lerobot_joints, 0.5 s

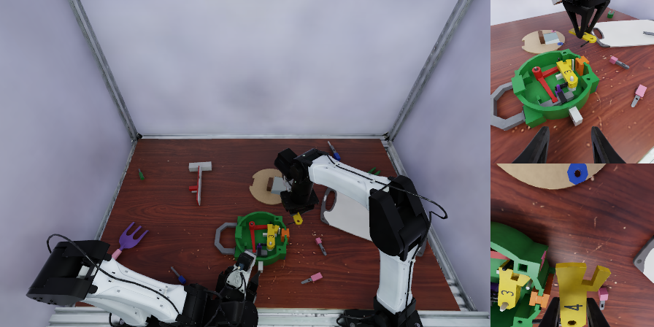R joints 33 111 88 -66 1 20, 308 -97 91, 2 0 -100, 25 -97 1, 23. L joints -96 67 21 -4 -56 -45, 113 51 107, 78 -45 -44, -50 -87 0, 43. Camera -155 47 862, 66 2 -75, 1 -100 -2
{"right_j1.pos": 33.5, "right_j2.pos": 111.3, "right_j3.pos": 88.4, "right_j4.pos": -66.3, "right_j5.pos": 1.3, "right_j6.pos": 19.5, "right_grip.pos": 24, "left_j1.pos": -95.8, "left_j2.pos": 67.4, "left_j3.pos": 21.0, "left_j4.pos": -4.1, "left_j5.pos": -55.7, "left_j6.pos": -44.8, "left_grip.pos": 45}

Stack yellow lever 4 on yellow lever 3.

{"right_j1.pos": 42.5, "right_j2.pos": 112.7, "right_j3.pos": 91.6, "right_j4.pos": -67.9, "right_j5.pos": 0.8, "right_j6.pos": 41.0, "right_grip.pos": 0, "left_j1.pos": -95.8, "left_j2.pos": 67.4, "left_j3.pos": 21.0, "left_j4.pos": -4.1, "left_j5.pos": -55.7, "left_j6.pos": -44.8, "left_grip.pos": 45}
